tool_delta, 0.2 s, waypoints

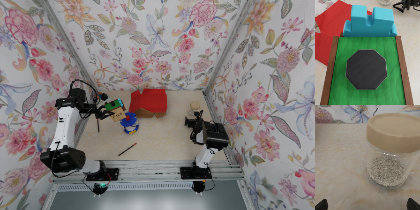R 289 826 527, -3 31 95, 100 0 3, 93. L -293 584 431, 70 60 38, 47 2 -88, 66. Camera 881, 0 78 63, 100 0 0

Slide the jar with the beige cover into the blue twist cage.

R519526511481511505501 L429492465518496484489
